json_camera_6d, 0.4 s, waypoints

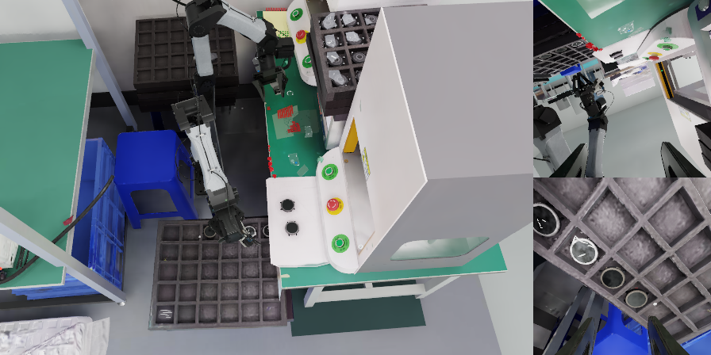R -125 165 1403, 0 44 90, -68 66 -33, 48. L 22 -280 1482, 17 97 -17, 93 -21 -29, 66. Camera 1353, 0 -44 -90
{"right": {"position": [-0.125, 0.165, 1.403], "rotation": [0.734, 0.610, -0.299, -0.679, 0.657, -0.328], "gripper": 0.048}, "left": {"position": [0.022, -0.280, 1.482], "rotation": [0.321, 0.109, 0.941, 0.932, -0.211, -0.294], "gripper": 0.066}}

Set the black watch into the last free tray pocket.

{"right": {"position": [-0.125, 0.165, 1.400], "rotation": [0.734, 0.605, -0.309, -0.679, 0.654, -0.333], "gripper": 0.049}, "left": {"position": [0.022, -0.280, 1.482], "rotation": [0.322, 0.109, 0.940, 0.932, -0.212, -0.295], "gripper": 0.066}}
